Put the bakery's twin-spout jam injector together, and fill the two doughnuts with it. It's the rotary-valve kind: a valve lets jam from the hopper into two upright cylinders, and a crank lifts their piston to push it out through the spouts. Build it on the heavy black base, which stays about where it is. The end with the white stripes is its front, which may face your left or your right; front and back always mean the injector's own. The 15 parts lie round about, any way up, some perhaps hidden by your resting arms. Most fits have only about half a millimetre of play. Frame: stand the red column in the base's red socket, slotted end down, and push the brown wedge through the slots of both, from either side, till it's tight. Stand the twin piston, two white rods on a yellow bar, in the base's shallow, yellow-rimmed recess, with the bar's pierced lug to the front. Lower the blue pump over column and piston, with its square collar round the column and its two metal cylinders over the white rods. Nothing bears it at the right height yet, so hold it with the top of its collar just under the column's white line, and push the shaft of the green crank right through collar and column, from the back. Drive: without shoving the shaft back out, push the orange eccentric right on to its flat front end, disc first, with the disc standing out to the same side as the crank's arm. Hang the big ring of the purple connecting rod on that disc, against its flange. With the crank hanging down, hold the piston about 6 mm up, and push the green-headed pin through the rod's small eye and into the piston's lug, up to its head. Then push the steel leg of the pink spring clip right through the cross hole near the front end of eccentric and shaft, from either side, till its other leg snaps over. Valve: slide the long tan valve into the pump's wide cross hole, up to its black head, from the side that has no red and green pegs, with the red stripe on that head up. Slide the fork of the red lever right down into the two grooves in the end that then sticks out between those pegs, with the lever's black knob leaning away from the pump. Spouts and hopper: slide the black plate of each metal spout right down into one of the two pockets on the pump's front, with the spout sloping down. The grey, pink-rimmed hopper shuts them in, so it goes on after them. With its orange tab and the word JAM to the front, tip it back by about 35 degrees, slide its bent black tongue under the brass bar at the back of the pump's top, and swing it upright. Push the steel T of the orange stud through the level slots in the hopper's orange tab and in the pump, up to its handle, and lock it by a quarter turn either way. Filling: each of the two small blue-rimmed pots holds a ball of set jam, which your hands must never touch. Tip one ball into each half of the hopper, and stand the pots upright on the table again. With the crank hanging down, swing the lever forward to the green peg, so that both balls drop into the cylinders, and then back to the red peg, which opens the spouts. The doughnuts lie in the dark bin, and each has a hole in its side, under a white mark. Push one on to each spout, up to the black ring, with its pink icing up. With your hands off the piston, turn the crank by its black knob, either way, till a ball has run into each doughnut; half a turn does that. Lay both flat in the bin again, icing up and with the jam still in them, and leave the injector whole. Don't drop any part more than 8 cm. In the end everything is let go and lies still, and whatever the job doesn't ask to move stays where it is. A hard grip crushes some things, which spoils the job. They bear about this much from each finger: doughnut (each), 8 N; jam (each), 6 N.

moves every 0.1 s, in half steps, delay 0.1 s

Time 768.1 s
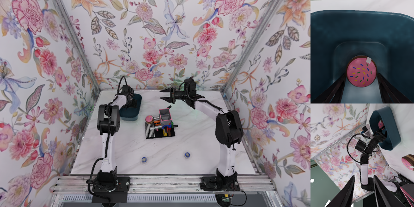C551 R510659400404519521505584446041 L454715421509589544599495490071

L495446494
L495458494
L495458494
L494458495
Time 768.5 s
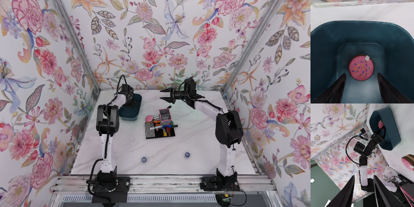C551 R510659400404519521505584446041 L453713420509589544599495490071

L496458498
L497466500
L498482501
hold
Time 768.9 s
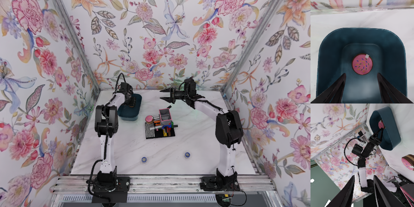C551 R510659400404519521505584446041 L453707420509588547599495491071

L502508499
L501506502
L501506502
L501506502
L501506502
L501506502
L501506502
L501506502
L501506502
L506470491501516502507
L509436478502532503507
